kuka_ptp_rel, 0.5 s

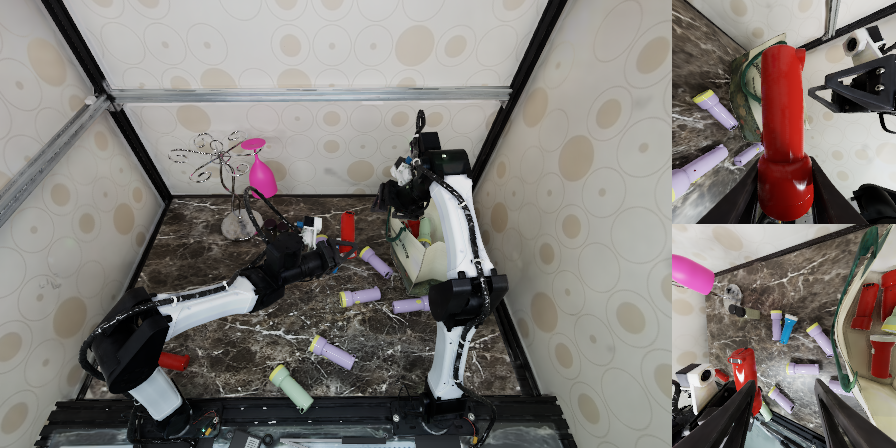R joints 6 115 137 -90 -24 12, 413 -196 291, 30 43 -85, 4 -90 -44, 62. L joints -48 98 62 25 14 -67, 327 -103 237, 47 -86 -20, -21 -32 92, 45. Camera -120 -59 878, 64 -2 -77, -1 -100 1

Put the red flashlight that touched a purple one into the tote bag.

R: PTP_REL {A1 4.70, A2 -3.05, A3 -9.36, A4 12.26, A5 -6.56, A6 7.25}
L: PTP_REL {A1 2.40, A2 1.13, A3 -0.05, A4 5.97, A5 2.76, A6 -6.82}
L: GRIP(29.0)
